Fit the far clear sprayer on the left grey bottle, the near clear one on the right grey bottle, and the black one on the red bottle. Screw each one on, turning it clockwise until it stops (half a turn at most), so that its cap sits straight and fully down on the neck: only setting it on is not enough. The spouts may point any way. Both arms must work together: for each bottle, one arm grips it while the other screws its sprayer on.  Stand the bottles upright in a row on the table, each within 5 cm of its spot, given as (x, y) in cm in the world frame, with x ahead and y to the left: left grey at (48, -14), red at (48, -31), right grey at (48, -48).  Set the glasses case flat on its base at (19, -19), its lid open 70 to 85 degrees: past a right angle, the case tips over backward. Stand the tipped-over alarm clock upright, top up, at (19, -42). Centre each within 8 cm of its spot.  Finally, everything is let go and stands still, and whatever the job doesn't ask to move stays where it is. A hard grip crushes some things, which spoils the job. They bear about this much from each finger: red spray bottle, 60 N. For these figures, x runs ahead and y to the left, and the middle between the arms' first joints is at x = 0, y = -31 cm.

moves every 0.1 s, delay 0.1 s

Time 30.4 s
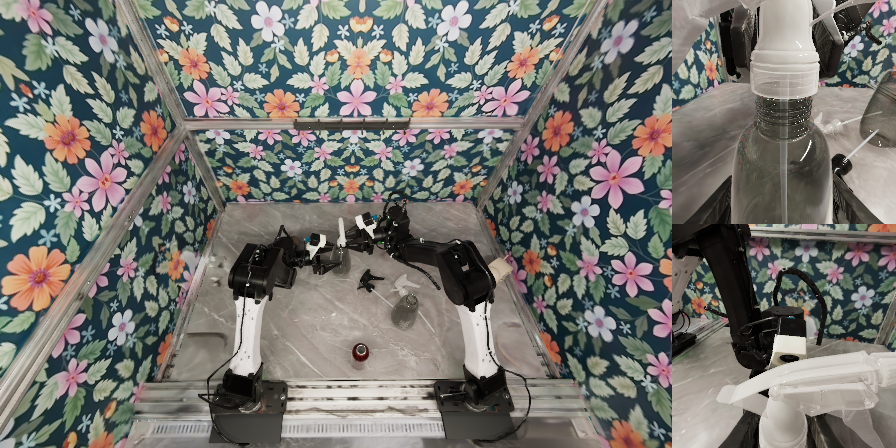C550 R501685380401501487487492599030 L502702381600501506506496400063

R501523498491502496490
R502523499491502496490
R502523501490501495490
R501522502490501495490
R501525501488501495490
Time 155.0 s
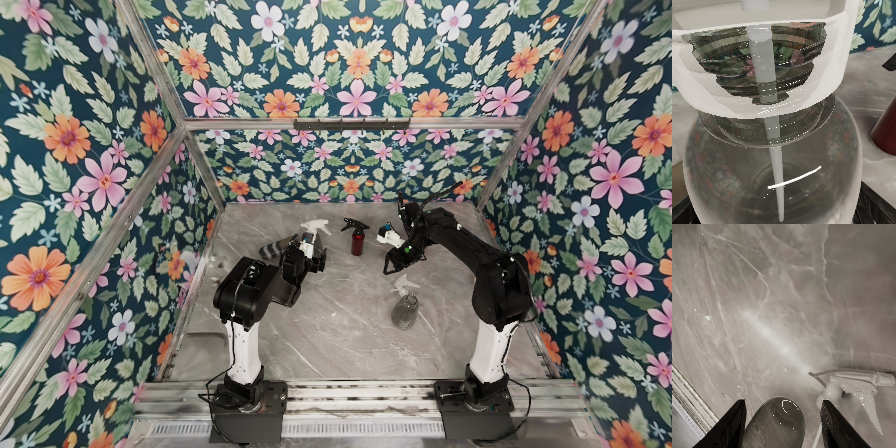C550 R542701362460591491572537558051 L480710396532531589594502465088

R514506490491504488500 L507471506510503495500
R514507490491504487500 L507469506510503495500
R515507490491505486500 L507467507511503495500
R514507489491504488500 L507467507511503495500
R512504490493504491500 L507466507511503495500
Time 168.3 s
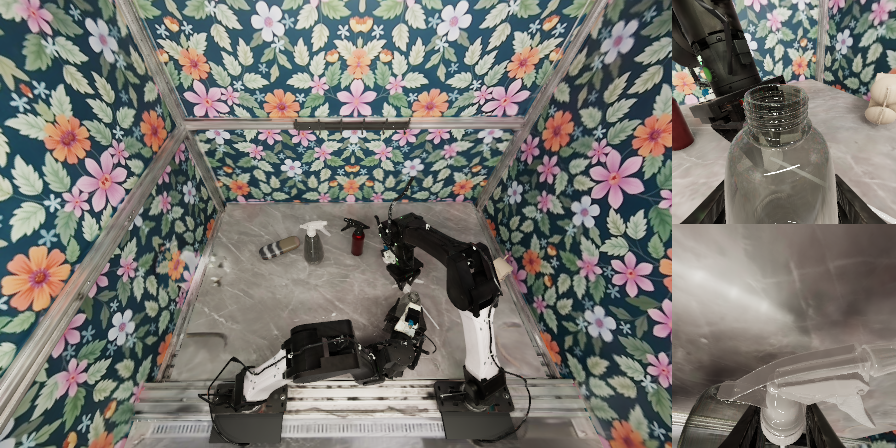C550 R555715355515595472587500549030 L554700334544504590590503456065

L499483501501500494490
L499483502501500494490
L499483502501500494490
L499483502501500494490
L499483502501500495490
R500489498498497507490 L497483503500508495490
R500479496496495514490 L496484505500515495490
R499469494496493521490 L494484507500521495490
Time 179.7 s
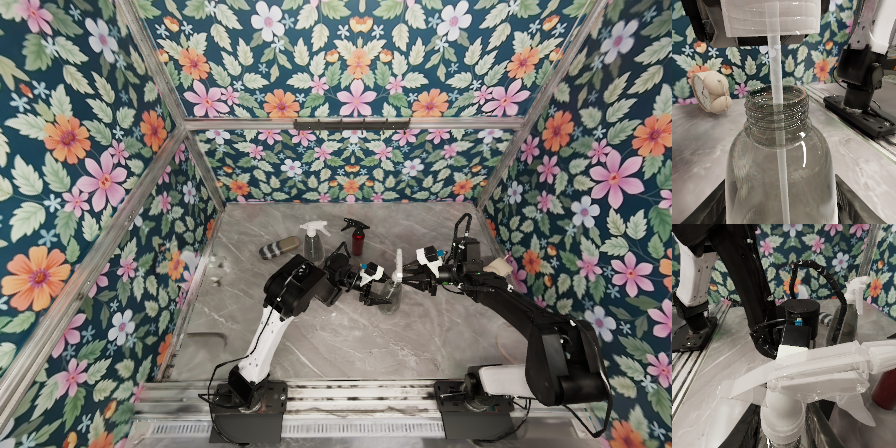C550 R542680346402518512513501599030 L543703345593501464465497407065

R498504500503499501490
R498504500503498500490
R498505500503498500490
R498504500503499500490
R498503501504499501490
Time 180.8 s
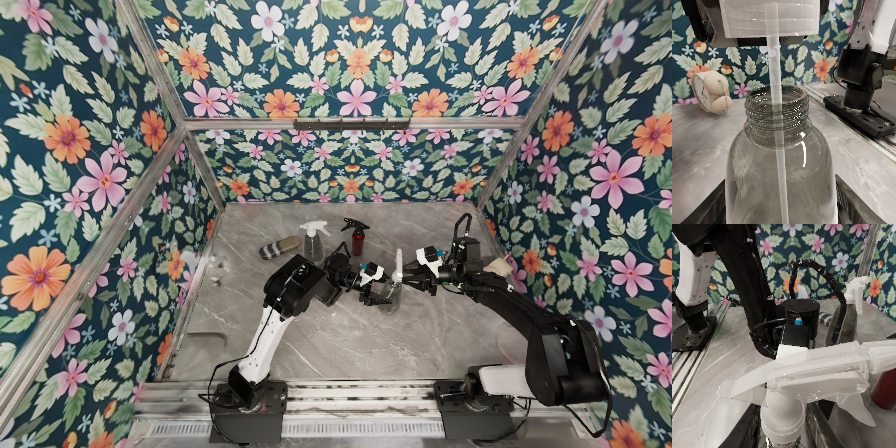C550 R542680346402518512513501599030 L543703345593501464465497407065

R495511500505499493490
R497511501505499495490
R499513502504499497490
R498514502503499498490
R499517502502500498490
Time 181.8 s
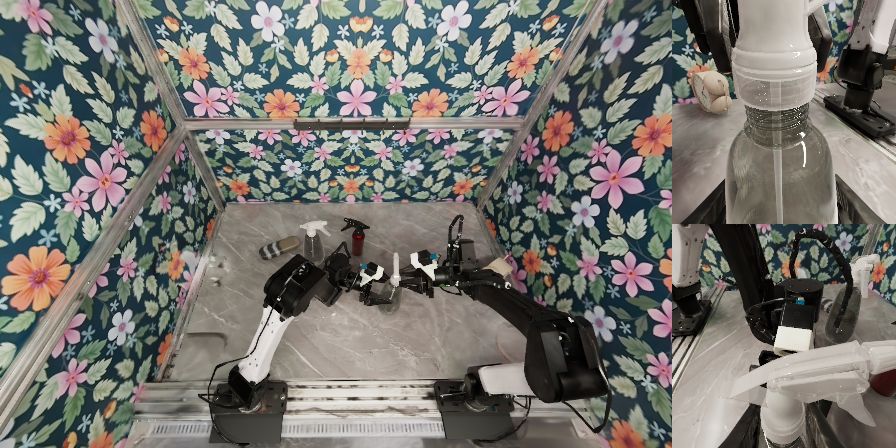C550 R541685346405527513513499599030 L543703345593501464465497407065

R503517499498501505490
R502515498498501506490
R501517499497502505490
R501518501496502504490
R501520501494503502490
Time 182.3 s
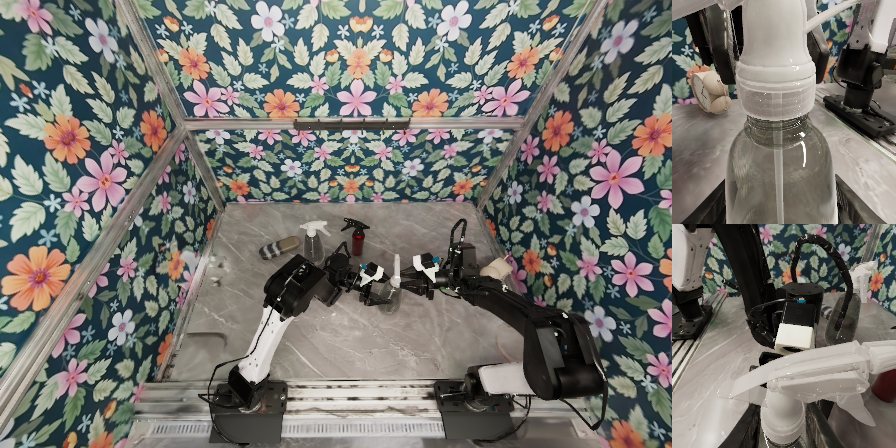C550 R542686346403520513513498599030 L543703345593501464464497407065

R501522500493503500490
R501522499494503498490
R501521499494502498490
R502521499495502497490
R502521499495502497490
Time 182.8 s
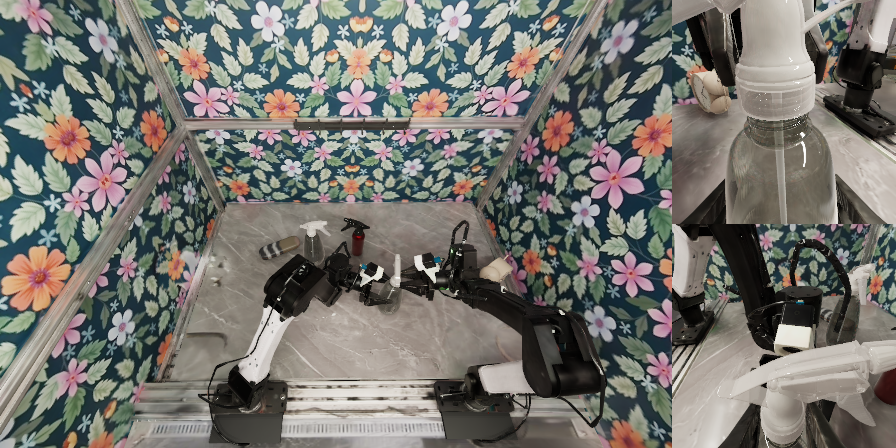C550 R542686346402517513513499599030 L543703345593501464464497407065

R502521500495502497490
R501521499495502498490
R501521499495502498490
R501521499495502498490
R500514500498501499490
R499507501501499501490
R499504501503498502490
R499501501505498503490
R499501501504498502514
R499501500504498502508
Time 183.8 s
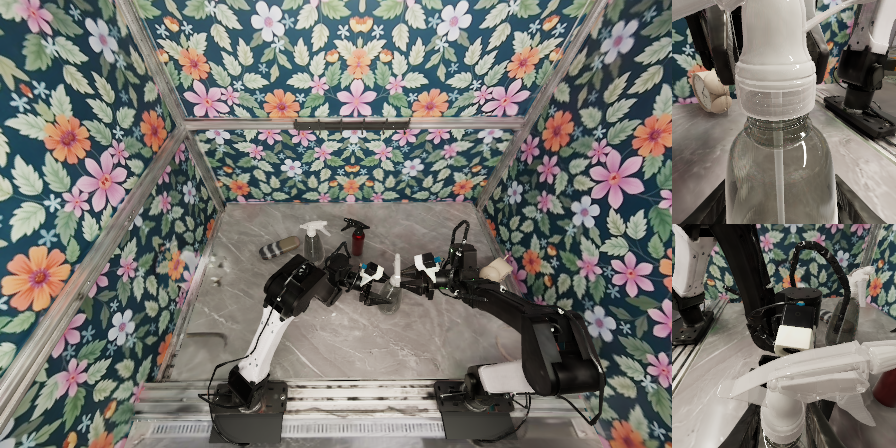C550 R541686346402517513513498599031 L543703345594501465465496406065

R499502499503498502505
R499502499503498502500
R499502499503498502500
R499502499503498502500
R499503499503498502500
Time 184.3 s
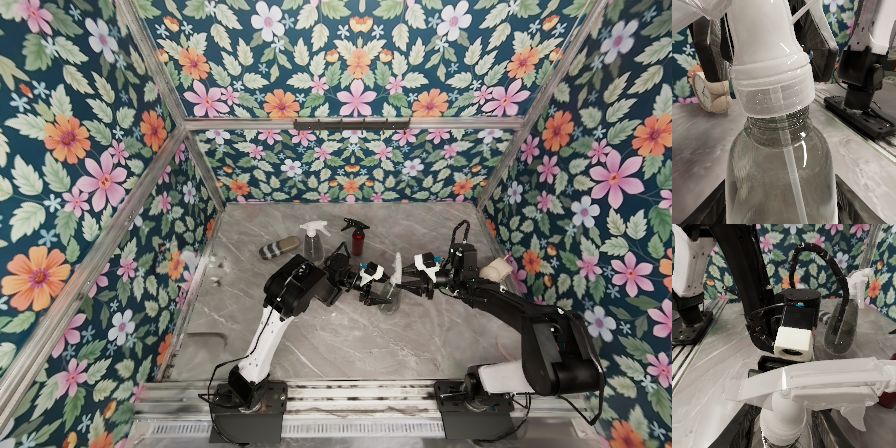C550 R541685346402516513513497599039 L543703345594501465465496406065

R497503499502498502500
R495503499502498502500
R493504499502498501500
R492505499
R493506498
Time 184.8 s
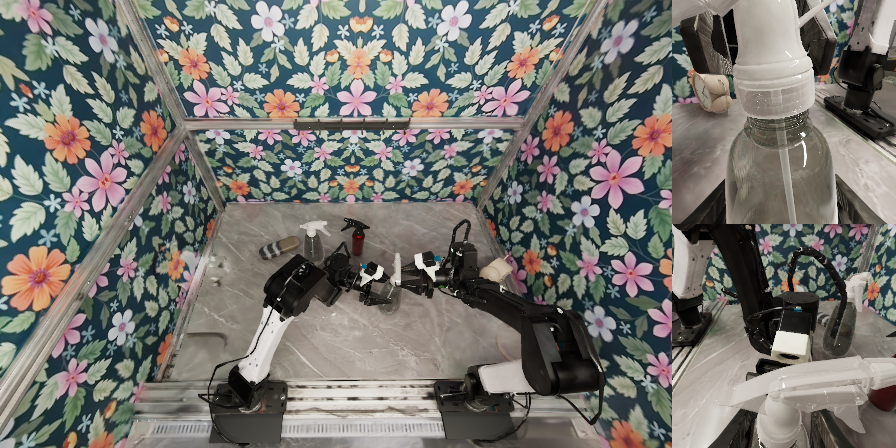C550 R541685347402516513513497599039 L543703345594501465465496406065

R496506499
R498507500502499501492
R498507499502499501492
R498507499501499501484
R499507500502500501484
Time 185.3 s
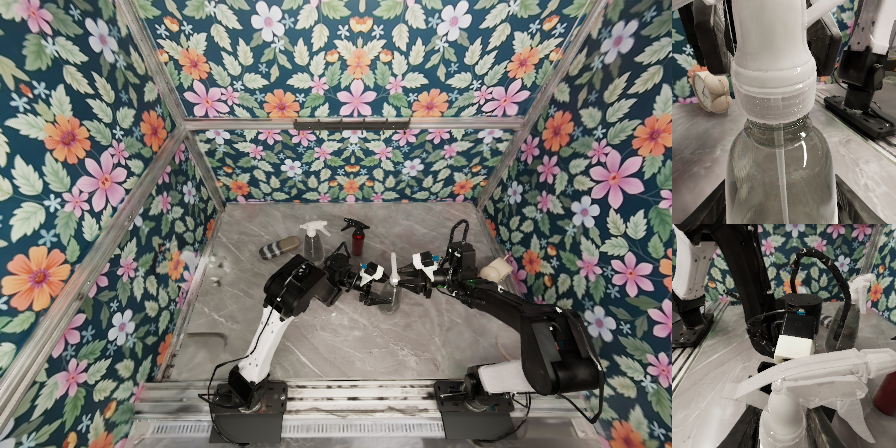C550 R540684347402515512512497599031 L543703345594501465465496406065

R499507500502500500484
R499507500502499500492
R499507500502499500492
R499507500502499500492
R499506500
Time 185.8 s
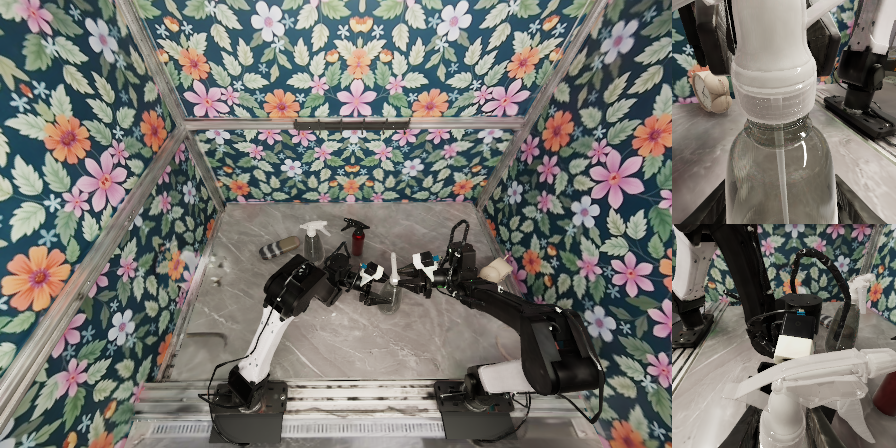C550 R540684347402515512512497599031 L543703345594501465465496406065

R499507500
R499507500
R499506500
R499506500
R499507500
R499507500
R499506500
R499506500
R499506500
R499506500
R499506500
R499506500
R499506500
R499506500
R500506501
R500506501
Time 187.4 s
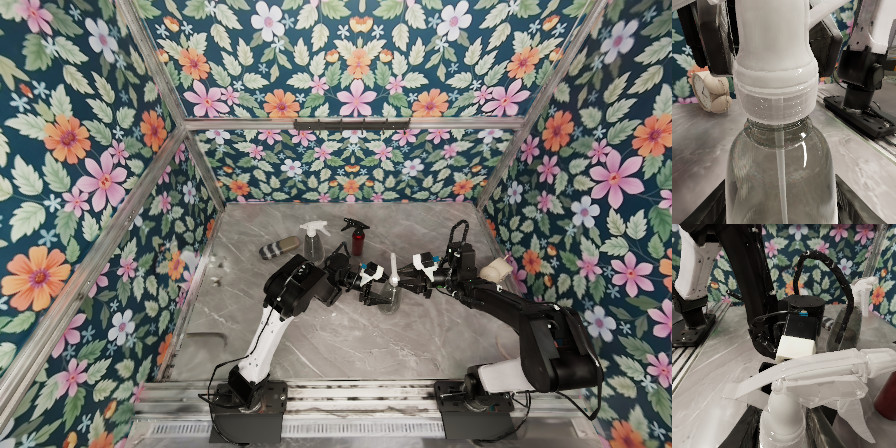C550 R540685346402514511510496599031 L542703345594501465465496407065

R500507501500501501490
R501508501500501503490
R502510500500501505490
R503511500498502507490
R504511500496502508490
R504511499495502508490
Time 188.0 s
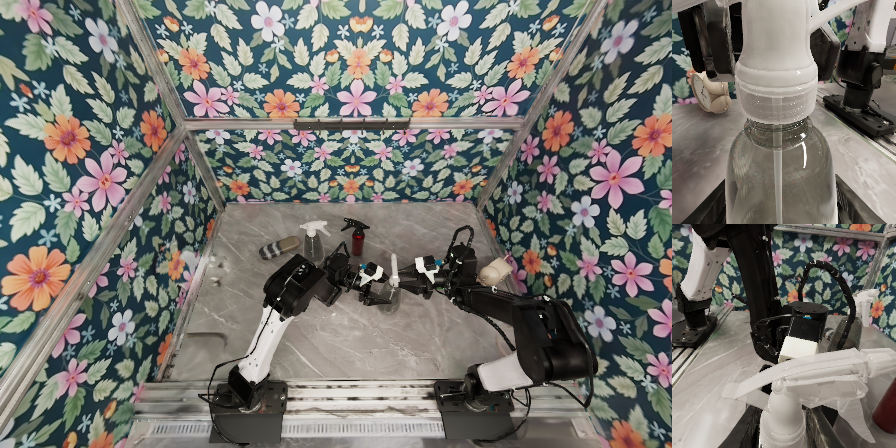C550 R540685346401507509508490599031 L542703345593501464464497407065

R503513498493501507490
R502514497492501506490
R501515497489502503490
R500517497486503500490
R500518497485503499490
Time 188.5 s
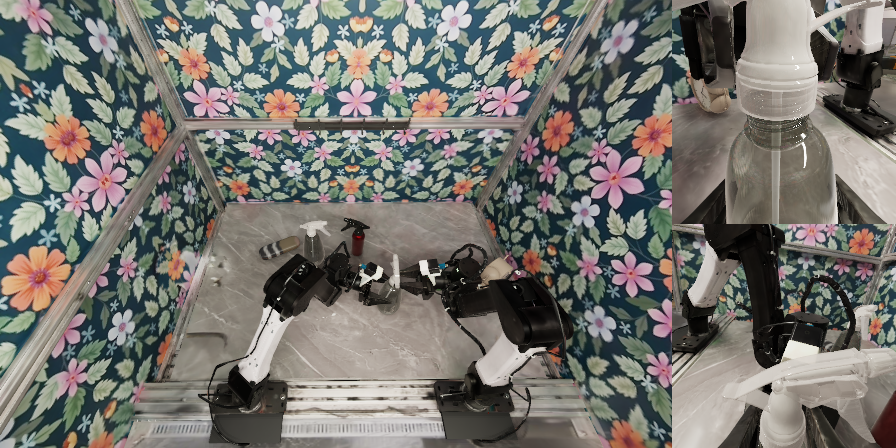C550 R540685346400498507507486599031 L542703345593501464464497407065

R501518498485503499490
R501518498486502499490
R501518498486502499490
R501518498487502499490
R501517498487502499490
R501517498487502499490
R501518498487502499490
R501518498487502499490
R501517498487502499490
R500517498488500499490 L501496501500492500490
R498517499489498499490 L501494503501483501490
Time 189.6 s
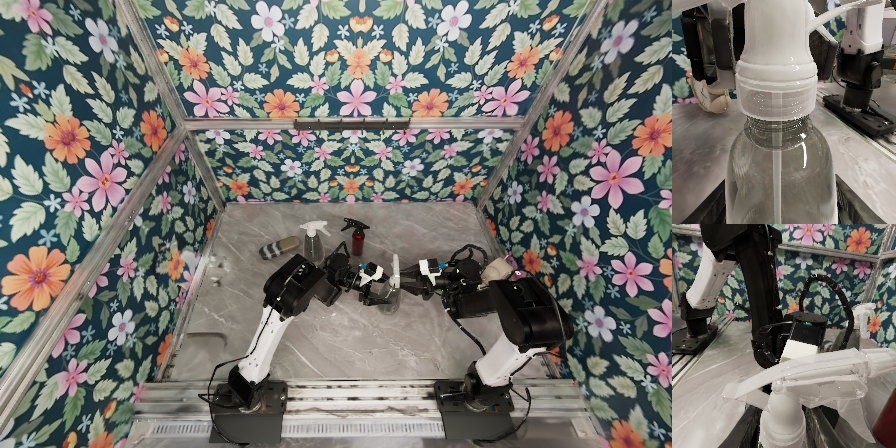C550 R540685346400498508508487599030 L542703345593501464465497407065

R498517499489499499490 L501494504501476501490
R498517498489499499490 L502495504501474500490
R499517498488500499490 L503495504502474499490
R499518498487500499490 L503495505503473499490
R499517498487501499490 L502495505502473499490
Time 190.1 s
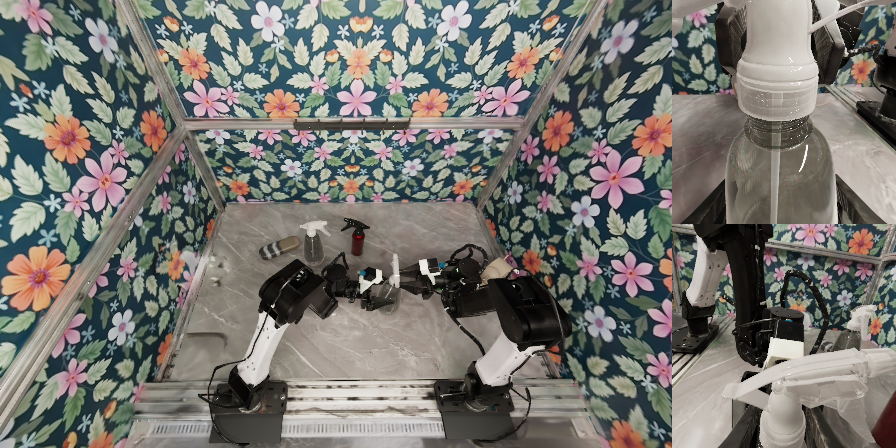C550 R540685346400498506507486599030 L542703346600503493493496400065

R499517498488501499490 L502495506502472500490
R499517498488501499490 L501495506502472500490
R499517498488501499490 L500495506502472500490
R499517498488502499490 L500495505502472500490
R499517498488502499490 L499495505503472500490
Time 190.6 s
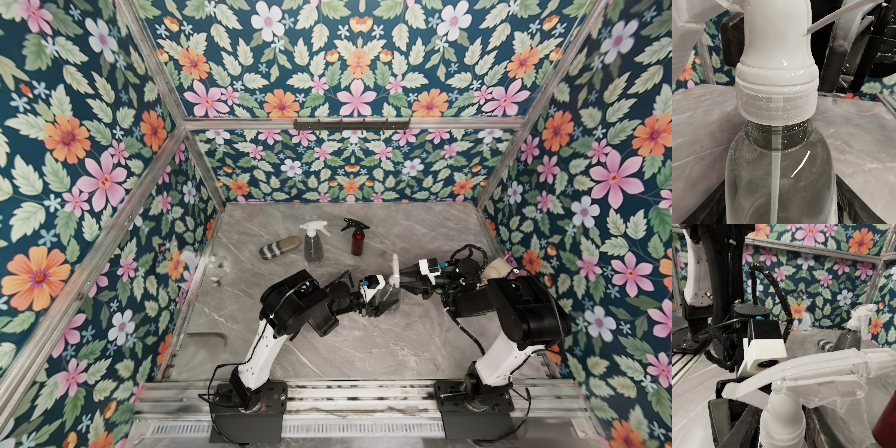C550 R540685346400498506507486599030 L543703346596503526527496404065

R499517498488502499490 L498495505502472500490
R499517497488502499490 L498495505502472500490
R499516497488501499490 L497495504502472501490
R499516496488501499490 L497495503502472501490
R499516496488501499490 L497495503502473501490
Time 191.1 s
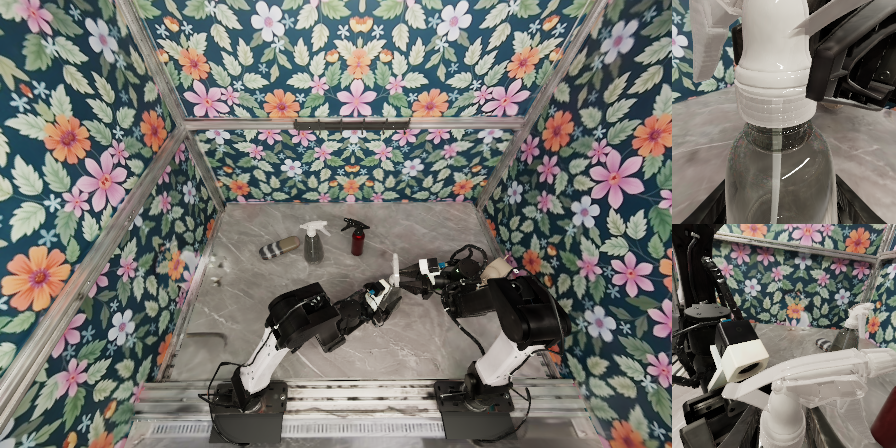C550 R540685347400498508508487599030 L544703348581503558558497419065

R499516496488501499490 L497495503502473501490
R499516496488501499490 L498495502502481501526
R499517496488501499490 L498495502503488500526
R499516496489501499490 L498493503503494499518
R499516496489501499490 L499487504504496497500
